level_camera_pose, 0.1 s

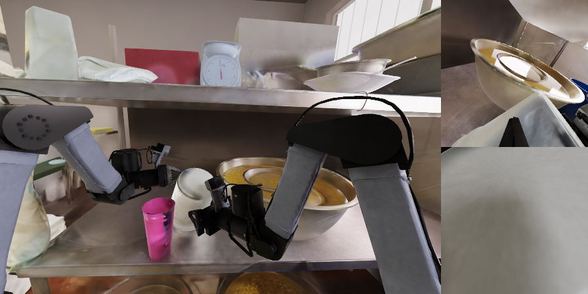R -48 294 467, -69 17 71, 72 1 69, 86. L -122 207 543, 92 -1 40, 36 -41 -84, 0. Camera 391, 0 19 98, 100 -3 0
R488573367431517571572501569086 L469552386592499540536459416000

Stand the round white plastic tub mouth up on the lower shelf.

R491580364433526570573501569086 L469547386592495540535465413000
